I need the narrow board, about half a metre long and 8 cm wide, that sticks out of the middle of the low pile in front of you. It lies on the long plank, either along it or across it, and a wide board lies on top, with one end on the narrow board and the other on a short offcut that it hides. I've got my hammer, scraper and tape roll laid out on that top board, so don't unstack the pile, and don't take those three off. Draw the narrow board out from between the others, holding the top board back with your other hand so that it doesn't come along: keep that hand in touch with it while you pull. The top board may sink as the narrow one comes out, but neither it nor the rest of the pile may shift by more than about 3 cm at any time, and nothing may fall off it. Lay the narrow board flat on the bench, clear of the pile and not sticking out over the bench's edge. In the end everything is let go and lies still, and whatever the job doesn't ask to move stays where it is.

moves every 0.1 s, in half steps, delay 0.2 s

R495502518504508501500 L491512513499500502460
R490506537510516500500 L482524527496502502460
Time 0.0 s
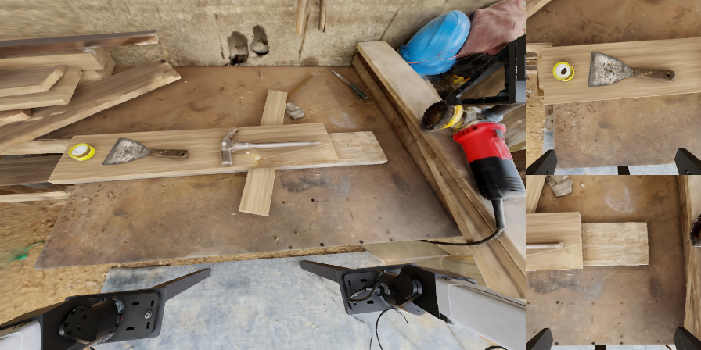C563 R582533297499588547600498505094 L408533284500588547600499503095

R463524565512522501500 L465560551486502503460
R439544587511524502500 L452592571478502504460
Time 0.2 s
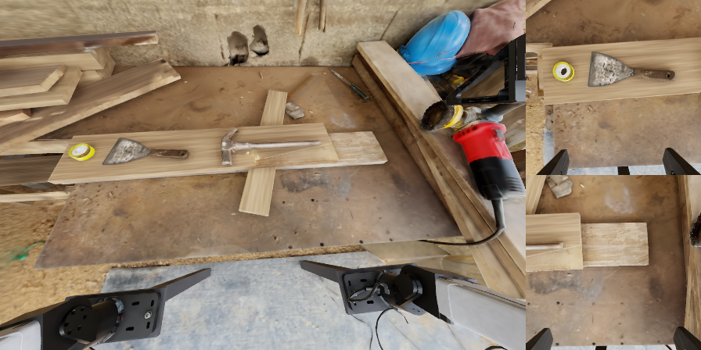C563 R582532298499588548600499504094 L407534285500588547600499503055

R421558599509522504500 L441618581469500503460
R417566605508524503500 L437626583466500504474
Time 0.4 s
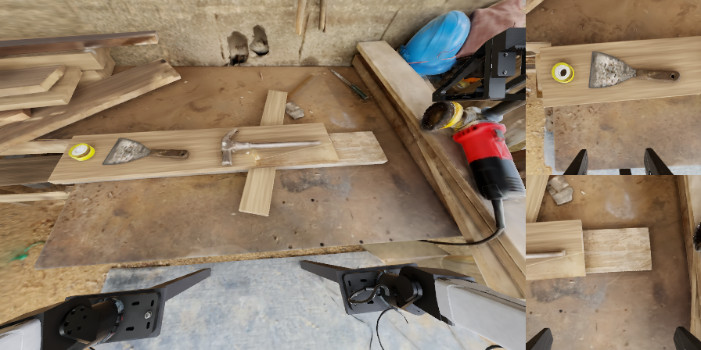C563 R576536303500587549600499502094 L405540290501591541600498503026

R415568604508524503500 L435624579463500504490
R413566603509522501500 L435620574463500504500
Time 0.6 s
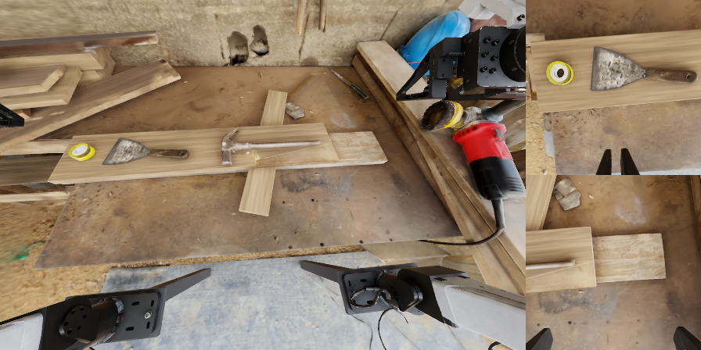C563 R568542310500588548600500500094 L400552297501595530600498503000

R413568600509522501500 L436610577466500504500
R412570598507520500500 L436606577468500505500
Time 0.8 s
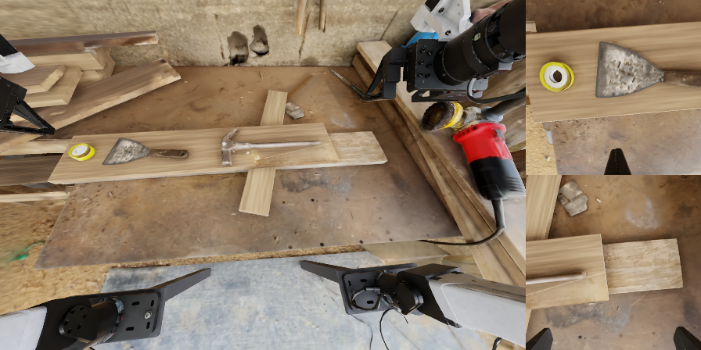C563 R560548317501588548600500498094 L396564302502598518600498503000

R413566596507520500500 L445602571475500505500
R411556599509520501500 L451600561478500504500
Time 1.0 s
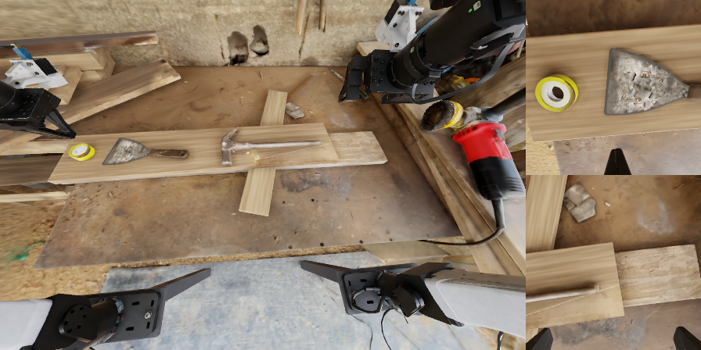C563 R552556324503589546600499495094 L391574310501600509600498504000

R412552598509520501500 L466582540486500503500
R412556595509520501500 L475566529496500502500
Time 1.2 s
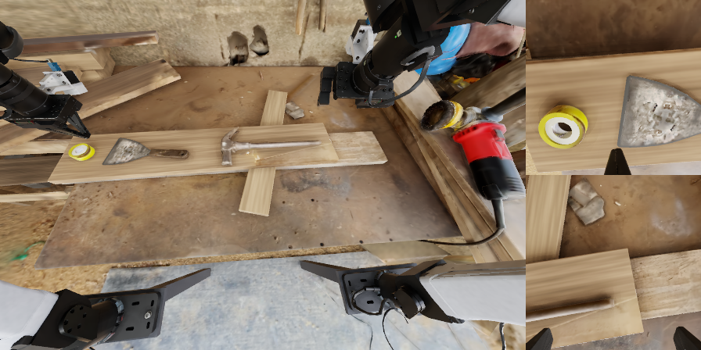C563 R542564332505589545600499492094 L387586317501600502600499504000

R413562589506520499500 L485546512
R417568584502518497500 L489536502
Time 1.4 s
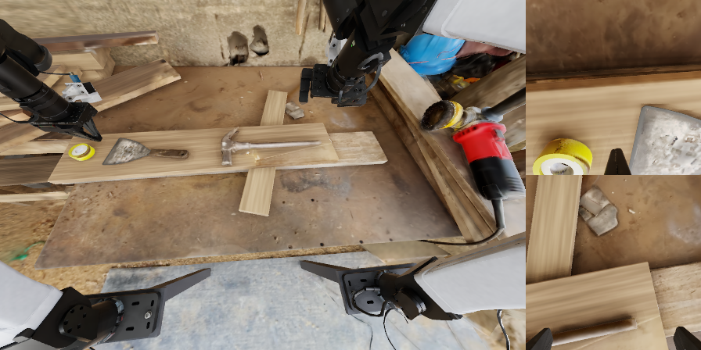C563 R536567338505589546599500490094 L386590319501600501600499504000

R415568587504518498500 L493538493
R415572587505518496500 L494538491
